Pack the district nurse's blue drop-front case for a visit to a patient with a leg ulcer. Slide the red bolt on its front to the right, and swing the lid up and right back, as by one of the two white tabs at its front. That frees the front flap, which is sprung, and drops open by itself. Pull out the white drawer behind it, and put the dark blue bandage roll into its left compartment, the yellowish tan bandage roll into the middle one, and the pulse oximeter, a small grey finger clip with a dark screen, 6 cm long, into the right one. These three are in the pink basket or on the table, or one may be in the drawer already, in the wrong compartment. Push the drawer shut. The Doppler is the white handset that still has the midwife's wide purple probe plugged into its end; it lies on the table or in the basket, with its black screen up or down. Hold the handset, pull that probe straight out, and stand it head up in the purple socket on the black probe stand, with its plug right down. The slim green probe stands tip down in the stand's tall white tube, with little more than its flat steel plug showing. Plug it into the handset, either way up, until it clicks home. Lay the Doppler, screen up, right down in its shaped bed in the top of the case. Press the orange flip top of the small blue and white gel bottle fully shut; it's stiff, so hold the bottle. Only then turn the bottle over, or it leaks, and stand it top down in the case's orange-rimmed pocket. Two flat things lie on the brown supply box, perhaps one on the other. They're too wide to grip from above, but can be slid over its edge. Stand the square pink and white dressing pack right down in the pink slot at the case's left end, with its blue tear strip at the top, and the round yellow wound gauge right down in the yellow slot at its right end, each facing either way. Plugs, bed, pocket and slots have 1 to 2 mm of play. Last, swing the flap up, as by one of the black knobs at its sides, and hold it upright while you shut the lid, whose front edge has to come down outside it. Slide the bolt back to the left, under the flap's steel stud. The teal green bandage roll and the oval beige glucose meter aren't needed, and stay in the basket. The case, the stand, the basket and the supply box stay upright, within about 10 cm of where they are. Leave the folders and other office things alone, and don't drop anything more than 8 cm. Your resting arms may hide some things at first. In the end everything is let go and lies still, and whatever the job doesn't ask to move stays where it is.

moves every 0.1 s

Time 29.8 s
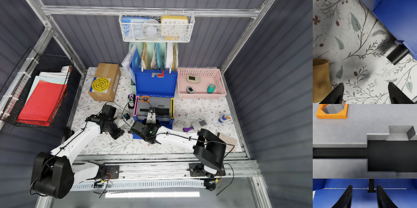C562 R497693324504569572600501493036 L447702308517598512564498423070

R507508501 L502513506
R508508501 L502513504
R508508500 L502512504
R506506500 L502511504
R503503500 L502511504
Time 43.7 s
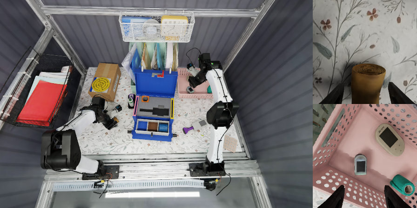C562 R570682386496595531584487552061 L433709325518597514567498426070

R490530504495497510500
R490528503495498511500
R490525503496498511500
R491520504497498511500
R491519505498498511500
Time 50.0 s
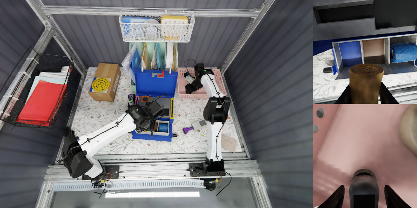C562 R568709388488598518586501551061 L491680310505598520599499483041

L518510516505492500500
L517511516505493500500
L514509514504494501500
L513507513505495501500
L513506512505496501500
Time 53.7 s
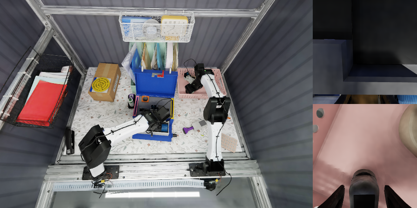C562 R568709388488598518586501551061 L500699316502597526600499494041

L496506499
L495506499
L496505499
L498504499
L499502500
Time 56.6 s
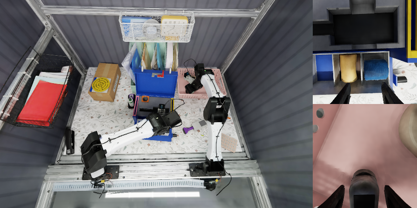C562 R568709388488598518586501551061 L510683313504592539599501489049

L511491498506498500500
L510493498505498500500
L509493499505498499500
L510493498504498499500
L508493499503499499500
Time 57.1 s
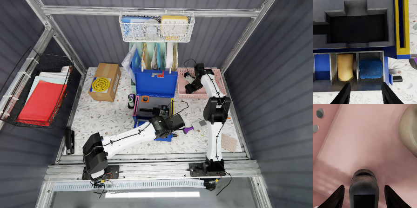C562 R568709388488598518586501551061 L512682311504590543599502489049

L507494500503498499500
L504496500
L504496500
L504496499
L504496499
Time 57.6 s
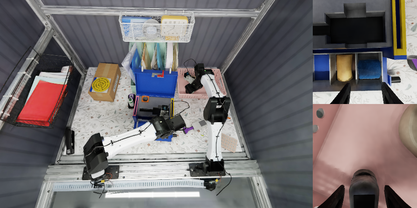C562 R568709388488598518586501551061 L514681311504589545599501489049

L503497499
L502498500
hold
hold
hold
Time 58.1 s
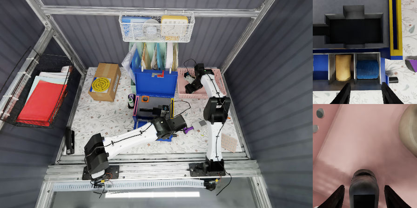C562 R568709388488598518586501551061 L514681311504589546600501491049

hold
L501500500500501500532
L501499501500501500532
L504512504500499500518
L506522506499497501500
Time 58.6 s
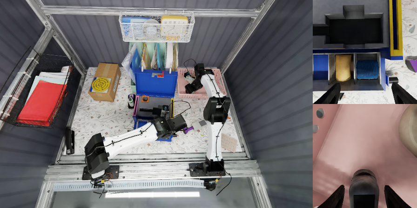C562 R568709388488598518586501551061 L515682312503589545600501491081

L506523506499497501500
L504524506500497499500
L503518507501497498500
L502517506501498497500
L500515505
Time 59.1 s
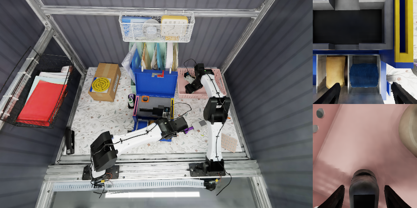C562 R568709388488598518586501551061 L517689313502589545600502492081

L498517504
L497516504
L497516504
L497516504
L497516504
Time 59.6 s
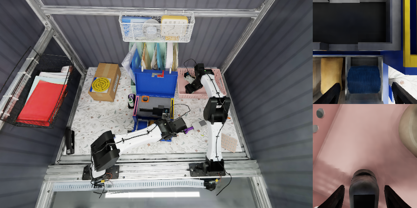C562 R568709388488598518586501551061 L516693313502589545600501493081

L497516504
L497514504
L497511503
L497508502
L496507502
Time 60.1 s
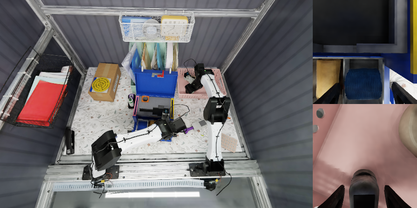C562 R568709388488598518586501551061 L517695314502589546600501493081

L496507501
L496507501
L496505501
L498503501
hold
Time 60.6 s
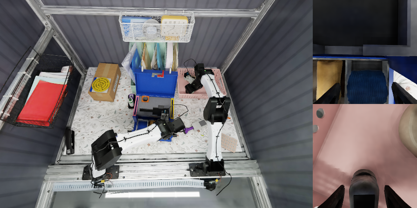C562 R568709388488598518586501551061 L515697314501589546600501494081

hold
hold
hold
hold
hold
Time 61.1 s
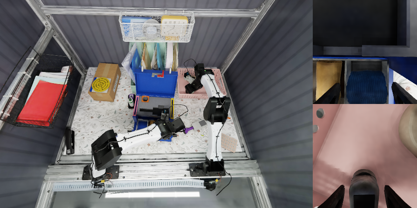C562 R568709388488598518586501551061 L515697314502589545600501494081

L500498499500500500495
L500495499500500500495
L500495499
L500495499
L501495499
L501495499
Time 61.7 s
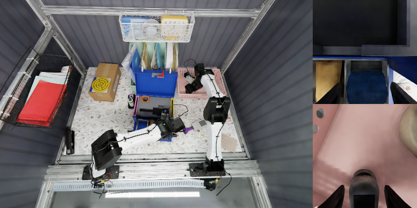C562 R568709388488598518586501551061 L515697314502589545600501494077

L501495500
L501495501
L502495501
L502496501
L502497501
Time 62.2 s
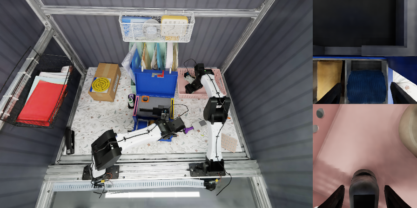C562 R568709388488598518586501551061 L516697314502589545600501494077

hold
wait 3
L500498500500500500495
L500497500500500500495
L500498500500500500490
L499499500500500500490
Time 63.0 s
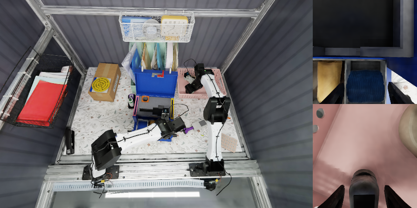C562 R568709388488598518586501551061 L516696315502589545600501494066

L499499500500500500490
L499500500500500500490
L499499499500500500490
L499499499500500500490
L499499499500500500490
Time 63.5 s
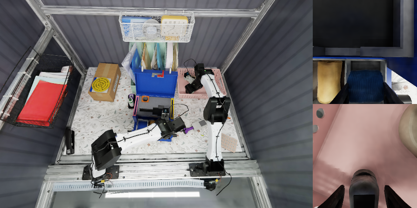C562 R568709388488598518586501551061 L516696314502589545600501494049

L499499500500500500490
L499499500500500500490
L499500500500500500495
L498486497500500500495
L495473495500500500495
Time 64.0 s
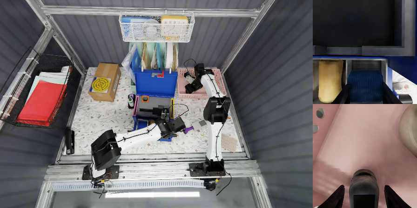C562 R568709388488598518586501551061 L515695314501589545600502494048

L496459494500500499505
L498451494
L500450494
L499454492
L489464487499499503500
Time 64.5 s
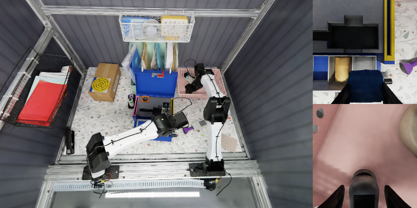C562 R568709388488598518586501551061 L516675313505588546600498493048

L477472483499499504500
L463491482500499505500
L456502485500500504500
L458512489501499503500
L464514502
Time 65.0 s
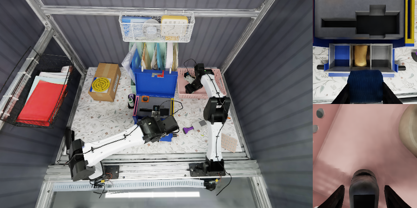C562 R568709388488598518586501551061 L503671306501590544600502493048

L468514514503500499500
L469514520504501499500
L480509517503502499500
L488507515503503498500
L493507516502503498500
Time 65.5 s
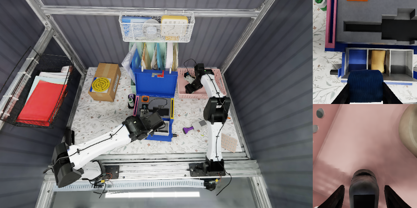C562 R568709388488598518586501551061 L488675310500589546600502495048

L491510514501503499500
L491508514
L494507511501503499500
L497505509501503499500
L498506508501503499500
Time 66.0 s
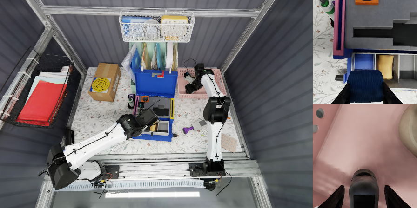C562 R568709388488598518586501551061 L484677314501589547600502495048

L498506507
L497506507
L497505507
L500504506
L502504505
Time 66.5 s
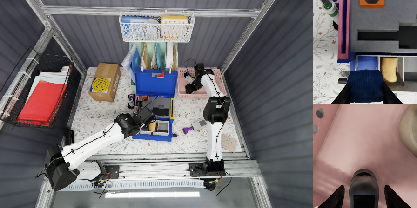C562 R568709388488598518586501551061 L481678316501588547600502494048

L503504503
L503504503
L503505502
L503504502
L502503502
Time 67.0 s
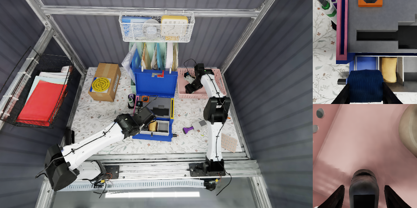C562 R568709388488598518586501551061 L482678316502588547600502493048

L502502502
L501502502
L501502501
hold
hold
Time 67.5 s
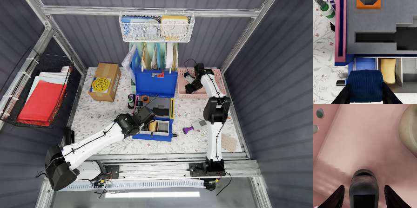C562 R568709388488598518586501551061 L482678317503588547600501493048

hold
hold
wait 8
L501509504
L502518508501500500500
L501526507
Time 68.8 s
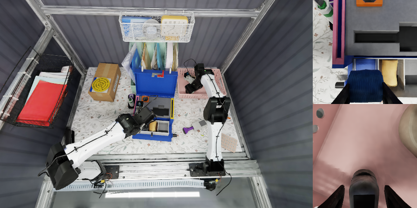C562 R568709388488598518586501551061 L482682318502588547600502493048

L501527505
L503516504
L505511505503500497500
L505510505503500497500
L503512504
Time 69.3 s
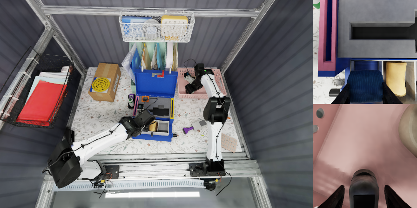C562 R568709388488598518586501551061 L482689318502588547600502493047

L502512502
L501510502
L501509502
L501509502
L501509501
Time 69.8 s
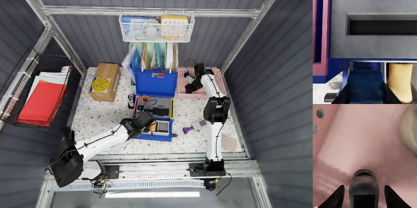C562 R568709388488598518586501551061 L482694318502588548600501493047

L500507501
L501504501
L501501502
hold
hold
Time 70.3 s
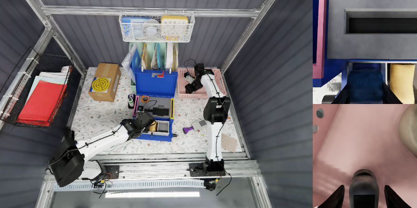C562 R568709388488598518586501551061 L482695318502588548600501493047

hold
hold
hold
hold
hold
hold
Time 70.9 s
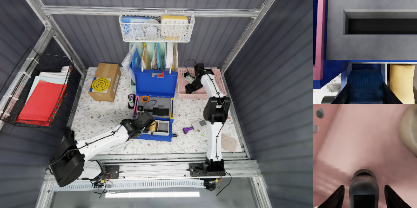C562 R568709388488598518586501551061 L482695318503587548600501493047

R500500500500500500495 L500500500500500500514
R500500499500500500495 L500500499499500500512
R500500500500500500490 L500500500499500500508
R500500500500500500490
R500500499500500500490
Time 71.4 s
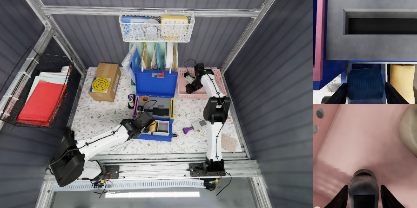C562 R568709388488598518586501551047 L482695318503588548600500493059

R500500499500500500490
R500500499500500500490
R500500499500500500490
R500500499500500500490
R500499499500500500490
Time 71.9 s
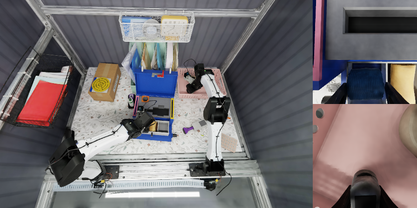C562 R568709388488598518586501551036 L481695318503588548600501493059

R500499499500500500495
R500500499500500500495
R500500499500500500495 L501499500
R500500499500500500505 L500499500
L499494499
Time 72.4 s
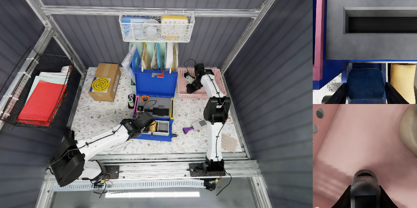C562 R568709388488597519586501551036 L481695318503588547600501493059

L498488498
R500500500 L498476498
L499466498
R500485501503500500500 L491457496
R500471502507500500500 L481454494
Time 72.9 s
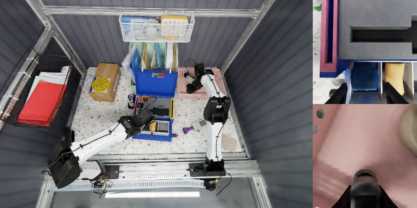C562 R568709388488597519586501551036 L481686319503588548600500493059

R500460501509500500500 L467462490
R500450504512500501500 L458471488
R499448509514500501500 L459480487498500502500
R497449506513501502500 L459485485497501502500
R495451502512502504500 L458490483496502503500
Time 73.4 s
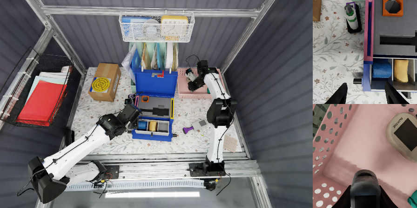C562 R568696386487595527586497551036 L467673317503587549600499496059

R495454499510503505500 L460492483497503502500
R491450496508506508500 L461490483498503502500
R488446494507508511500 L463489484498504501500
R486446489504510513500 L463489485498504502500
R484445485503511514500 L463489486498504502500
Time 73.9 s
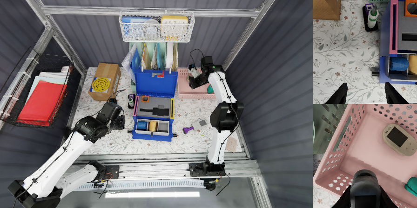C562 R566682383482593533590502544036 L451667314502587549600499497059

R483445482502512514500 L464488486499504501500
R482444483503512514500 L465487487499505501500
R477448478504511512500 L479490490500505500500
R473453474505510511500 L493493493500506500500
R471459471504510509500 L503496496501506499500
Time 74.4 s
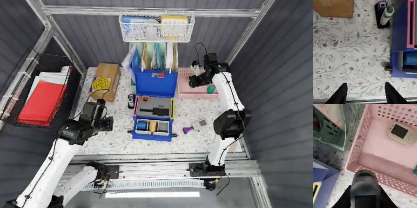C562 R560667373475590535594513532036 L439664311501588547600501496059

R471466472505510507500 L504497498501504499500
R473472474506510505500 L503496500502502499500
R475477472506510503500 L503496500
R476478474508510501500 L502496500
R476479475509511500500 L502496500
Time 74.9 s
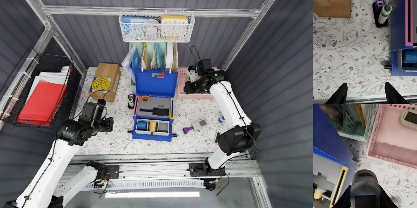C562 R550661359475589537595516525036 L440663310502588547600501494059

R476481476510511500500 L501497501
R477483476510511499500 L501499501
R478485477510511499500
R479486477510512498500
R479488477509512498500
